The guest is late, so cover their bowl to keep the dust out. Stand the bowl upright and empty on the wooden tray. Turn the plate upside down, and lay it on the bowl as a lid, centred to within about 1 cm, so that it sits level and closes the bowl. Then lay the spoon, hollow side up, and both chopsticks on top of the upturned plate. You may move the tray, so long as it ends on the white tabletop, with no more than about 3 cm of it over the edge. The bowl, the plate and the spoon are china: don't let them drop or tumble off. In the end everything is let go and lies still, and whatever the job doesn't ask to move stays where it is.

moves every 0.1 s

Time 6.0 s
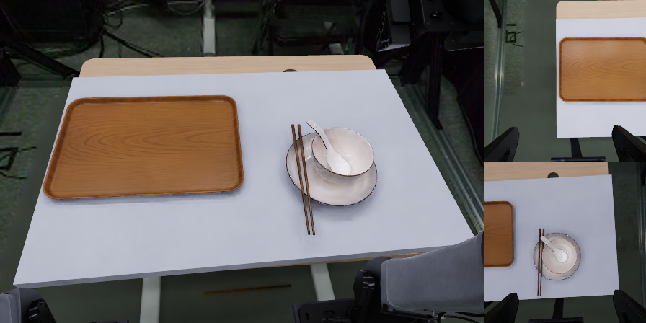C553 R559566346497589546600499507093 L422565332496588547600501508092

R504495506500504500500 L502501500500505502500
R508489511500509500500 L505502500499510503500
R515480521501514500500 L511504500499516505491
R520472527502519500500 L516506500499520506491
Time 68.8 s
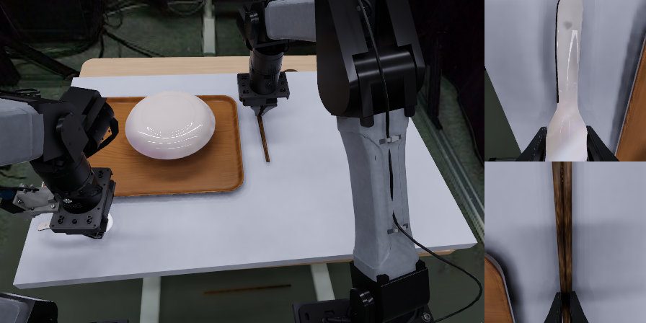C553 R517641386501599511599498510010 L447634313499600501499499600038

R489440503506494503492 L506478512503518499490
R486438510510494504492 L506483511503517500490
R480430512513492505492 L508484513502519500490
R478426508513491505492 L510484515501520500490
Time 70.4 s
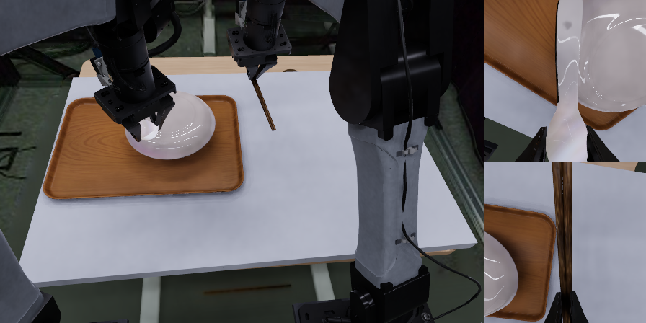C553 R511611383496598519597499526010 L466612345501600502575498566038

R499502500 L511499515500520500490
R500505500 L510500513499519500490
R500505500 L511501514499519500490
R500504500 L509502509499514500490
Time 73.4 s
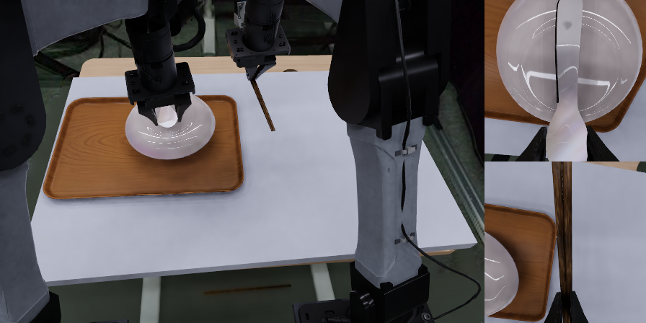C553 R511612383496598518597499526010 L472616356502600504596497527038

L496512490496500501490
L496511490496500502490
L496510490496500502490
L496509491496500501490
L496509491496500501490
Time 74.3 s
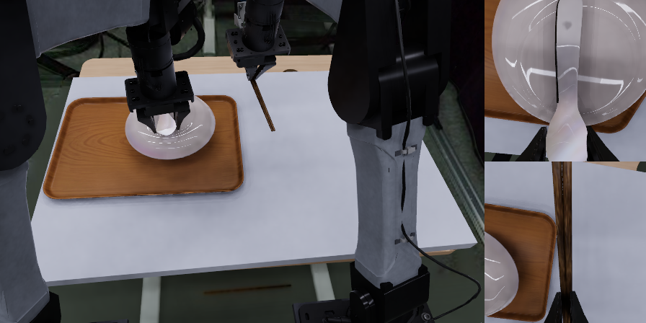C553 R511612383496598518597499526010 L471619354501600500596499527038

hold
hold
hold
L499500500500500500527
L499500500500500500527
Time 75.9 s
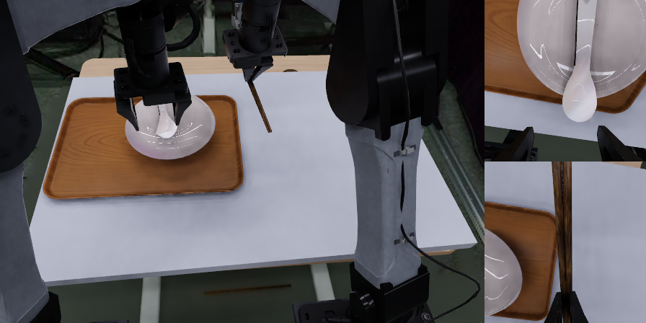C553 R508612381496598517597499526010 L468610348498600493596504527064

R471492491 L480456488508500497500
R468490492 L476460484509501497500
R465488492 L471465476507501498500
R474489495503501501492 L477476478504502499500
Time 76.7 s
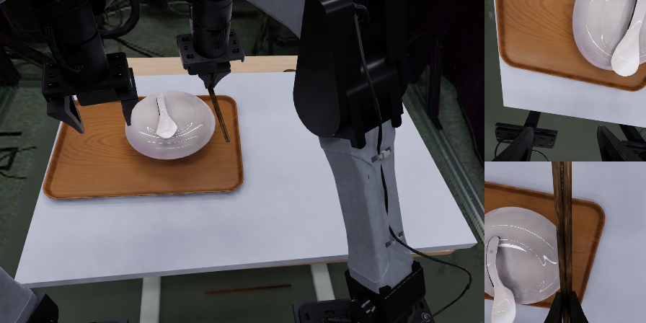C553 R489610373494599515596501528010 L453597334500600498596500529064

R472498495503501500492 L478484477504503500500
R474502495503502499492 L478488477503503500500
R474504495502502499492 L478489478502502500500
R479508497 L486489486503503500500
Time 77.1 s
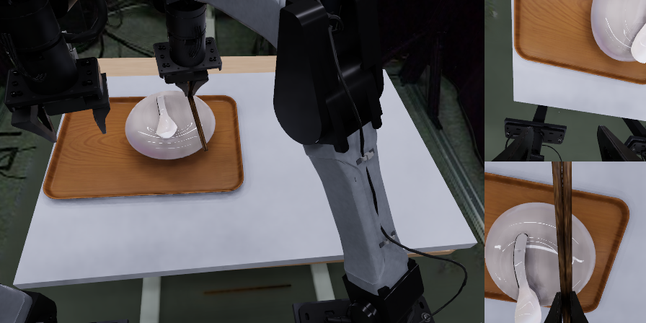C553 R480612370495599515596501527010 L447595328501600499596500529064

R486509501503502500492 L493492492503503500500
R491510503504502500492 L497494495502502500500
R495511500 L497494495
R498511498 L497493496
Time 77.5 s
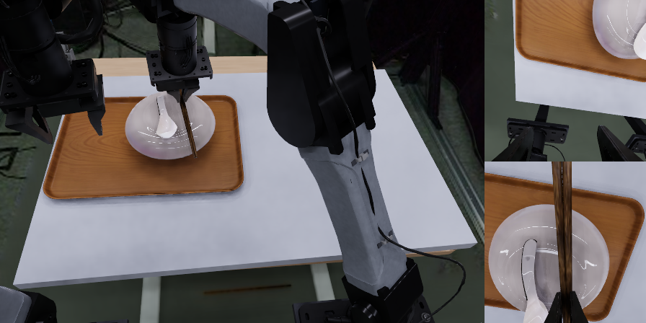C553 R477616370494598516597502526010 L446595328501600499596500528064

R499508501 L497493496
R501509501 L497494497
R501509501 L498496498
R501505501
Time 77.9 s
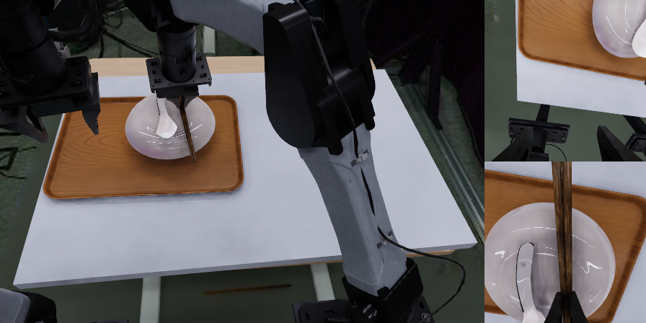C553 R477619369494598516597502526010 L445593327501600501596499527064

R500503502
R500503502
R501503502
hold
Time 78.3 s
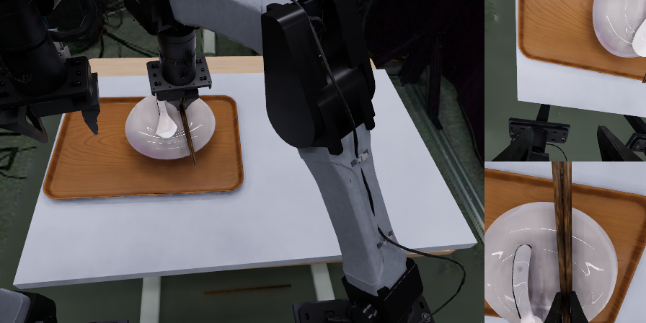C553 R477621369494598516597502526010 L445593327501600501596499527064

hold
R500498502
R500498502
R500498502
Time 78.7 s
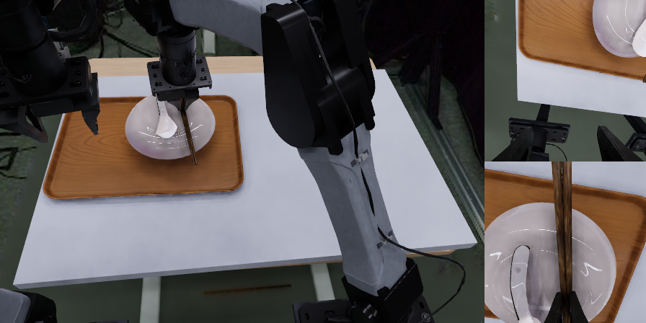C553 R477621370495598517597501525010 L445593327501600501596499527064

R499498501
hold
hold
hold
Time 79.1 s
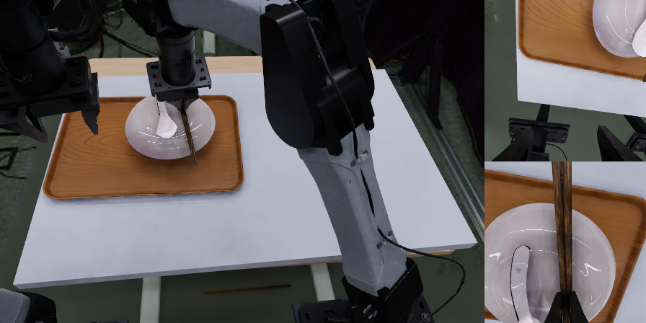C553 R477621370496598518597500526010 L445593327501600501596499527064

hold
hold
R499499501500500500517
R499499501500500500517
R499499501500500500513
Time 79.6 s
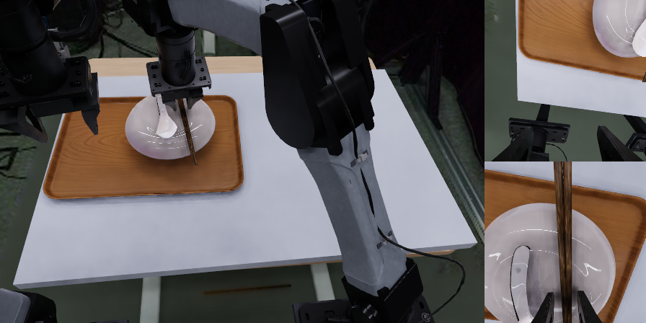C553 R477621370496598518597500526025 L445593327501600501596499527064

hold
hold
hold
R501495499
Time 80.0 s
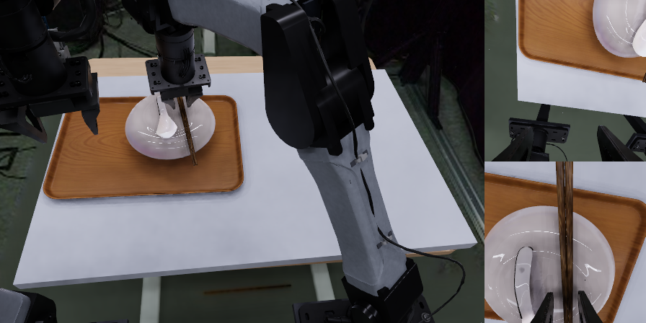C553 R477620370495598518597500526026 L445593327501600501596499527064

R501489498
R506475495
R510465492
R522456485
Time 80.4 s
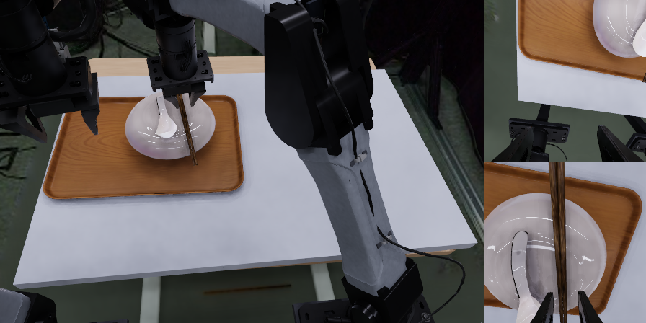C553 R479616367499599514597497526026 L445593327501600501596499527064

R531444482504500504500
R537442480505500505500
R539451479504499504500
R529473486
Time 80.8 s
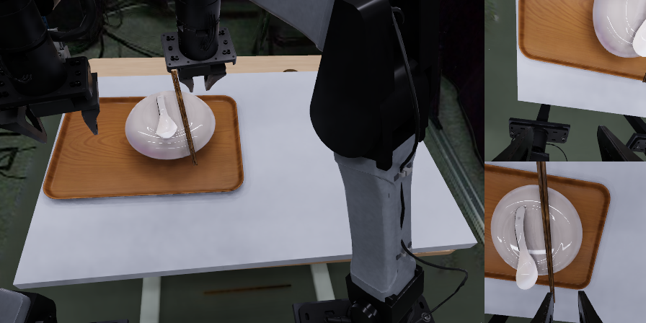C553 R488600361495598519597500525026 L445593327501600501596499527064

R518490491
R509498494
R508499494
R508498495
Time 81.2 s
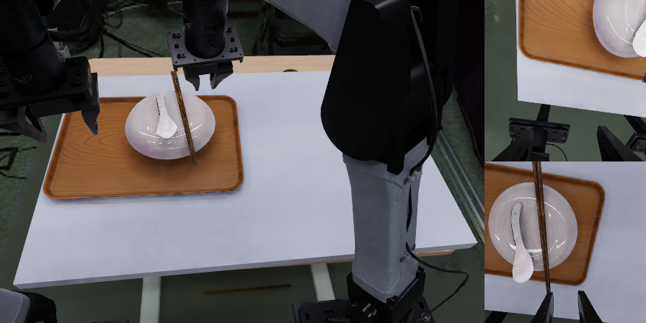C553 R490600360495598519597500525026 L445593327501600501596499527064

R508498495
R506495497
R503493498
R500494498
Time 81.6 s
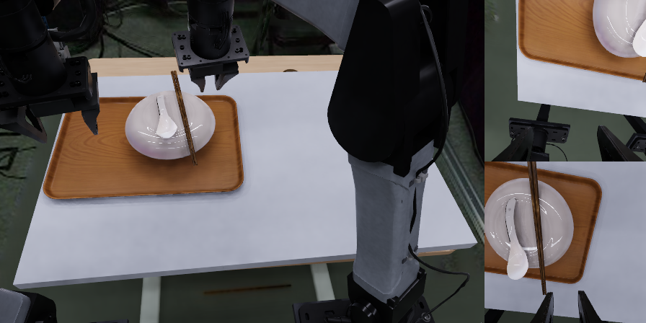C553 R492599360496598519596499526026 L445593327501600501596499527064

R499498498
hold
R500502499
hold
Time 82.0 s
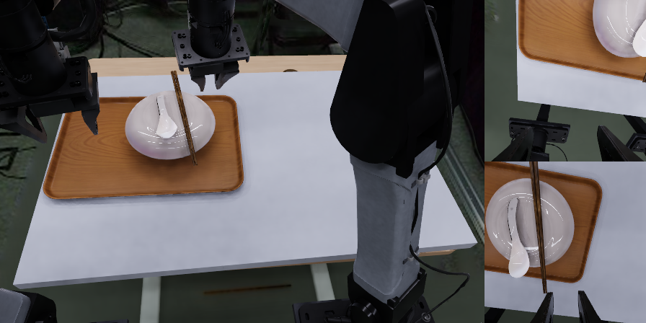C553 R492599359495598519596500527026 L445593327501600501596499527064

hold
hold
hold
hold
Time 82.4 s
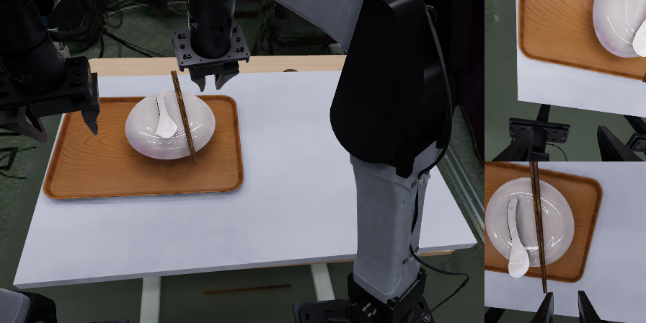C553 R492599359495598519596500527026 L445593327501600501596499527064

hold
hold
hold
hold
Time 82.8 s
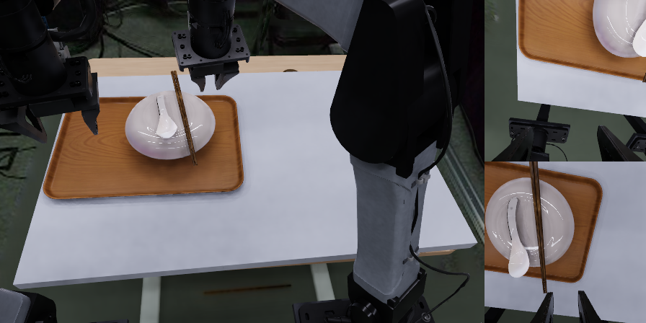C553 R492599359495598519596500527026 L445593327501600501596499527064

hold
hold
hold
hold
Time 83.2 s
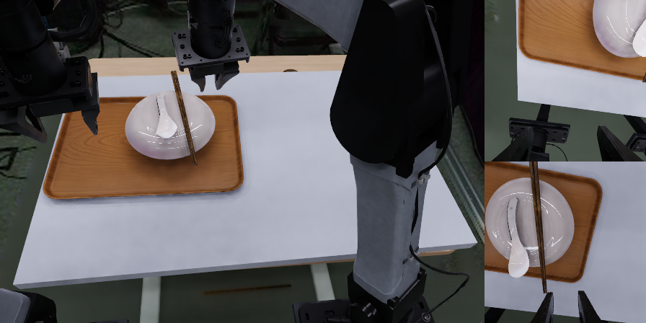C553 R492599359495598519596500527026 L445593327501600501596499527064

done
